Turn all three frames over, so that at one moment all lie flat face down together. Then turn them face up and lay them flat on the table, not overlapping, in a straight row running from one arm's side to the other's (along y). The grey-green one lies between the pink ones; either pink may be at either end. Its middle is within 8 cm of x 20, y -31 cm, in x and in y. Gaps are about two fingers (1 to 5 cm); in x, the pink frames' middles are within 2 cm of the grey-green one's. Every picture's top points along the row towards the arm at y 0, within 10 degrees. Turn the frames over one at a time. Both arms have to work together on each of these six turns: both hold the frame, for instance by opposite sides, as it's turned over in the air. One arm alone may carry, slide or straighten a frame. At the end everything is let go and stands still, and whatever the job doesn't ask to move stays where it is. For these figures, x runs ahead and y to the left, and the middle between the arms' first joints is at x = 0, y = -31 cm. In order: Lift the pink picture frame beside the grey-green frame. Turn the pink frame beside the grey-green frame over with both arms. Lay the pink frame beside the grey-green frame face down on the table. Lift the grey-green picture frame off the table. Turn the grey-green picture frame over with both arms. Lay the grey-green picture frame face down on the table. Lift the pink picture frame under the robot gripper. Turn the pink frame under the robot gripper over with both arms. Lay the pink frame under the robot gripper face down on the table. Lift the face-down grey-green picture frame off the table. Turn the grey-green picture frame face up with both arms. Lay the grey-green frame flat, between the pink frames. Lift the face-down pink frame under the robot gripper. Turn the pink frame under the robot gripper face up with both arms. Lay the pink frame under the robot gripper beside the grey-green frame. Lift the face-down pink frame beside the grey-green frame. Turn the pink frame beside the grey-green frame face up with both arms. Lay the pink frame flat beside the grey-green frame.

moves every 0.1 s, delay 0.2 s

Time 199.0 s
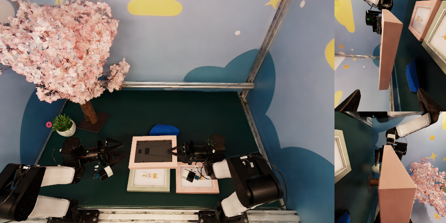C550 R501671338400501500499400500018 L456674342598503518498600492084

R500502501 L523493499504508498500
L516497502502505499500
L514499503500504499500
L513500503500503500500
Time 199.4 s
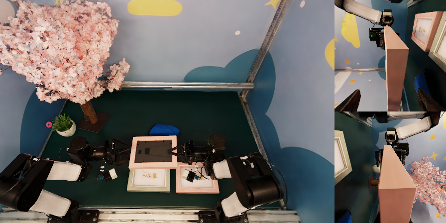C550 R501672338400501500499400502018 L463672339600501506499600499084

L514501502499503500500
L513501502499503500500
L512503503
L512503504499502500500
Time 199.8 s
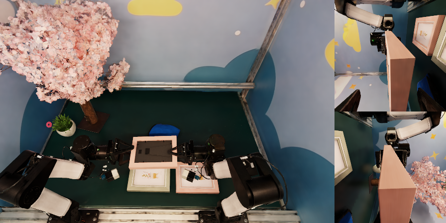C550 R501672338400501500499400502018 L466671337600500501500600500084

L511503505
L508503506499500500460
L506502506499499500460
L504501506500499500460
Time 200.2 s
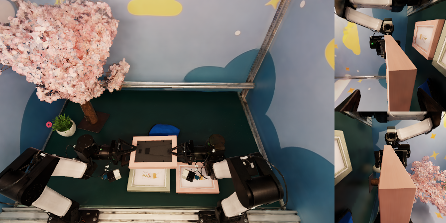C550 R501672338400501501499400502018 L469671337600501498499600500075

L504501506500499500460
L504499506501499499464
R499505500 L504498506500499499480
R499505500 L504498505500499499480
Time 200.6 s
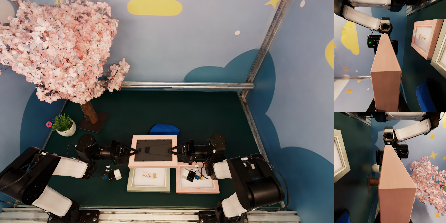C550 R501670338400500501500400501018 L469672337600501499499600500021

R499505500 L503498504499499500480
R499504500 L502498503
R499504500 L502497503
R499503500 L502497503
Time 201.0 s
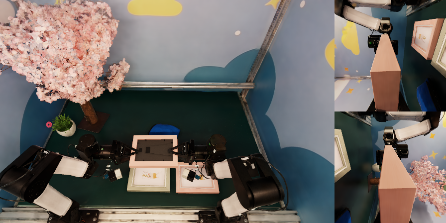C550 R502671339400501501499400502018 L469673338600501498499600499021

R499503500 L502497503
R499503500 L502497502
R498503500 L501497502
R498503499 L501497502
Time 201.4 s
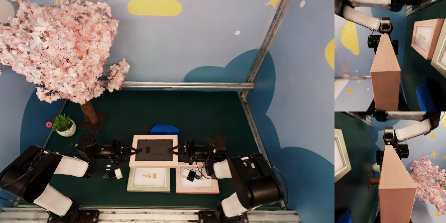C550 R502671339400501501499400502018 L469673338600501498499600499021

R498502499 L501497502
R498502500477500499490 L501497502478499499490
R498502500455500499490 L501497502455499499490
R498502499436500499490 L501497502436499500490
R498501499427500500490 L501497503427499500490
R498501499422499500490 L501497503421498500490
R498501498418499500490 L501498503418498500490
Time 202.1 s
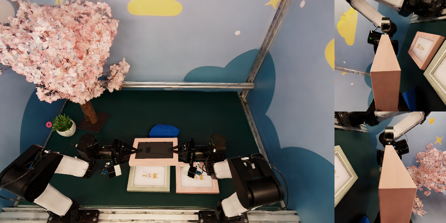C550 R502671339400501502500411546018 L470672337600501497498589454021

R497501497417499500490 L500500503417498501490
R497501497416498500490 L500500502417499501490
R497500496416498501490 L500501499417501500490
R497499494417497501490 L500501496417502500490
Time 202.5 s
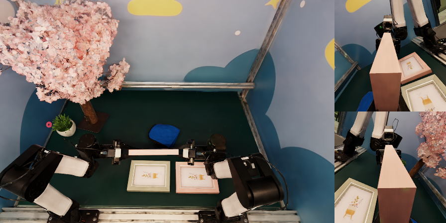C550 R502672340400501504503460592018 L470671339600501500500541409020

R497497494418497502490 L500501496418502500490
R497496493418496502490 L500501494419503499490
R497494492419496502490 L500500492420504499490
R497492492421496503490 L500498491421504498490
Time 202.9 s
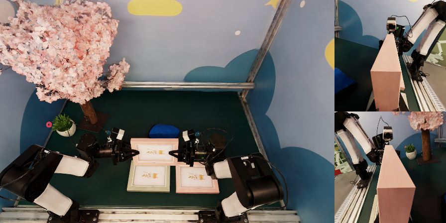C550 R502673340400501505505539592018 L470671340600501503503461408020

R497490493422496503490 L500497490422505497490
R497488493423497503490 L500495490423505497490
R497488494446497503490 L500495490447505497538
R497487495469497503490 L500494490470505498537
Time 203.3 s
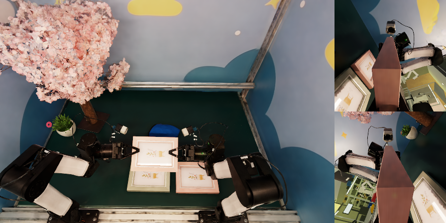C550 R502674339400501505503594534018 L470672341600502503503406466020

R498486496488497502490 L500494491488505498529
R499487497498498502490 L498497493496504499500
R499487497502498502490 L497499493500503499500
R499487497504498502490 L497500493502503500500
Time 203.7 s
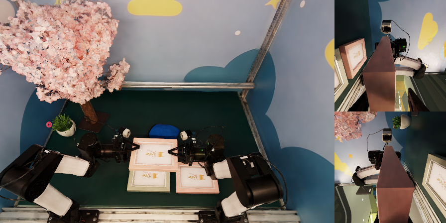C550 R502674339400501504501600495018 L471671341600501501501400503055

R499487498506498502490 L497501494503502500500
R499489498506498502490 L483503498502496501529
R499492499505498501490 L468503501502490501529
R499495500504499501490 L467502503502489500515
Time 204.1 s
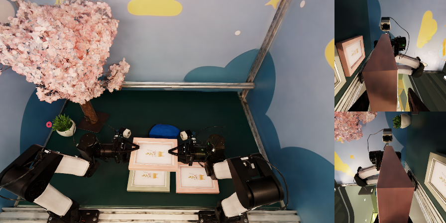C550 R502672338400500503500600494018 L470670339600500499500400503062

R499497501 L465504505502488500500
R500499502 L465508506501488501500
L467508505500489501500
R500501502 L480499501508494504500
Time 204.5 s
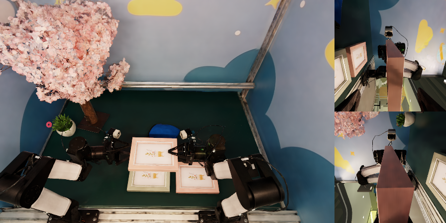C550 R502670338400499502499600498018 L458672341599501513500400503084

R500502502 L493493497515501508500
R500502501 L498486495519504512500
R500502501 L499484498519505515500
R500502501 L500488500516506517500
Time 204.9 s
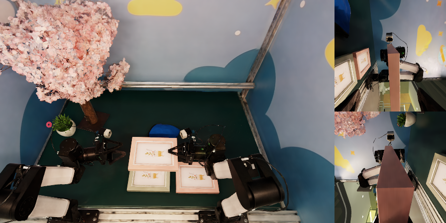C550 R501670338400499502499600499018 L454669341599502517503400492084

R500502501 L501495499512507518500
R500502501 L506500499511508519472
L510499497513510519472
L515502498514511519485
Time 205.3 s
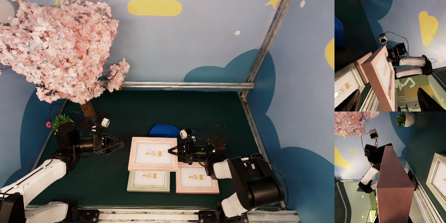C550 R501670338400499502499600499018 L454658344599511513515407467078

L516510499513512519500
L517515500512512519500
L517513500514512518500
L517512501515513518500
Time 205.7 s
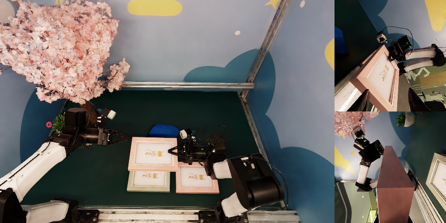C550 R501671338400499502499600498018 L460654345597524505523417449057

L517511502516514517500
L517511503517514517500
L516513502517514517500
L516513502517515517500
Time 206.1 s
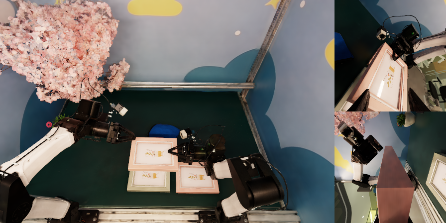C550 R501671338400499502499600498018 L468654348592539496526434430057

L515512503517515517500
L515513504517515517500
L514513503516515517500
L514514503516515517500
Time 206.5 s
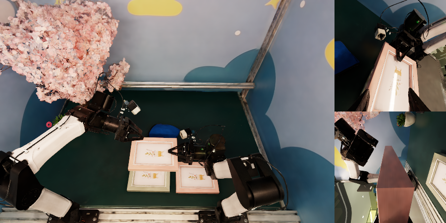C550 R501671338400499502499600498018 L475655349586551492522450416057

L514515504516515516500
L506514501511510513500
L504515501510509512500
L503515501509508512500
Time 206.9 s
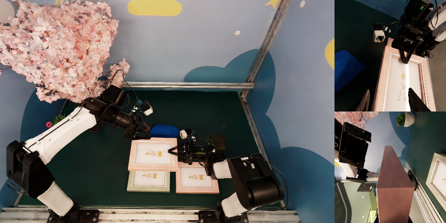C550 R501671338400499502499600498018 L482656352578562491514469406057

L507513502510509511500
L505513500507507510500
L501514499506506509500
L499514498505505509500
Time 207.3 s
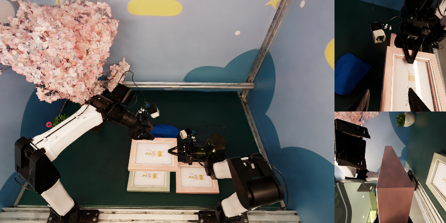C550 R501671338400499502499600498018 L486658353572569493507482402057

L500515498506506509500
L502515497506506509500
L502515497506506509500
L499512498504505507500
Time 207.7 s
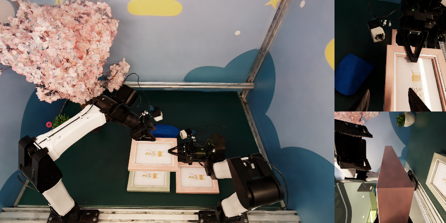C550 R501671338400499502499600498018 L487660353568573494504489401057

L498509500502503506500
L496507500500502504500
L497506499499501504500
L496507498498501504500
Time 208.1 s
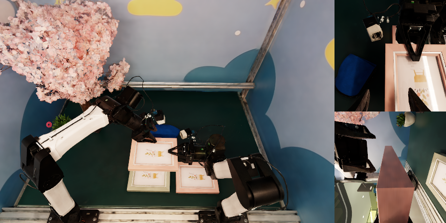C550 R501671338400499502499600498018 L488662352565575496500495400057

L496507498498501504500
L497506498498501503500
L498504498
L499502498
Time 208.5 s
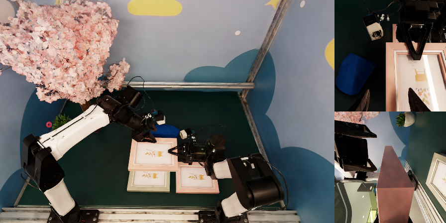C550 R501671338400499502499600498018 L487663352564577495499494400057

hold
hold
hold
L501506498500499500495
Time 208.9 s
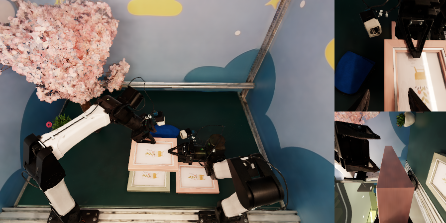C550 R501671338400499502499600498018 L487663352563578494499493400057

L502513496500498500495
L502513496
L500513496
L499507500502498498500
L498507500502498498500
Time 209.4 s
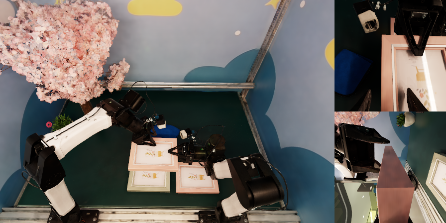C550 R501671338400499502499600498018 L487668351561579493499492400052

L497506500502499498500
R500497500 L496504500
R500496500 L496503499500499499460
R500496500 L496503497500499500460
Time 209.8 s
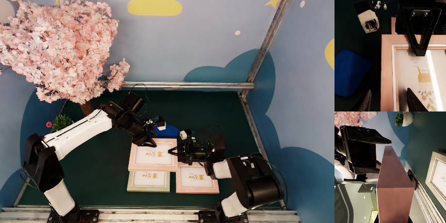C550 R501672338400500502500600495018 L487670351562578494499493400052

R500496499 L496503497500499500467
R500496499 L496503498500499500477
R500496499 L496504498500498500477
R501496499 L497504498500499501477
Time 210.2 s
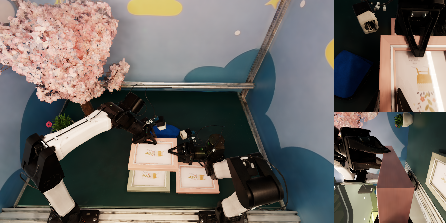C550 R501672338400500503500600495018 L487670351563577494499493400025

R501497500 L499498499
R501497500 L502493500
R500497499 L502493500
R500497499 L501495501
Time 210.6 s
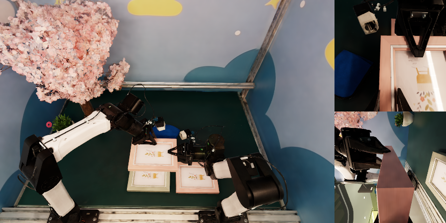C550 R501672338400500502500600495018 L487670350564577495500494400025

L500497500
L500498500
hold
hold
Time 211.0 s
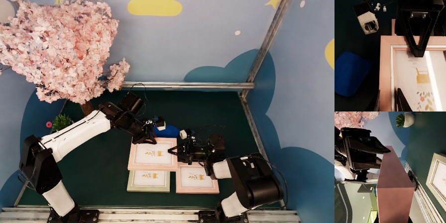C550 R501671338400499502499600497018 L487669351563577496499495400025

hold
R500502499
R500503499 L501501499497499500490
R500503499 L500502498497499500490
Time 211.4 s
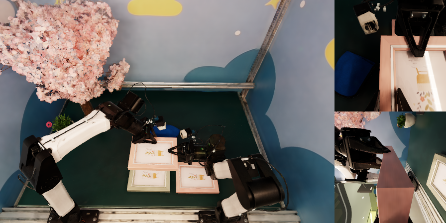C550 R501670338400499503499600498018 L487668351563578497499496400025

R500503499 L500502498497499500490
R500503499 L500502498
R500503499 L500501499
R500503499 L501501499
R500503500
R500502500
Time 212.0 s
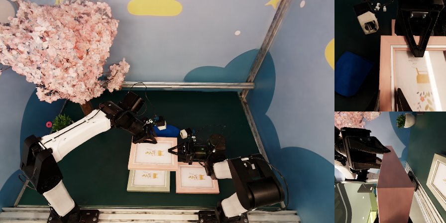C550 R502670338400499503499600498018 L488668351563578496499496400025

hold
R500501500500500500530
R500501500500500500530
R500501500499500500523
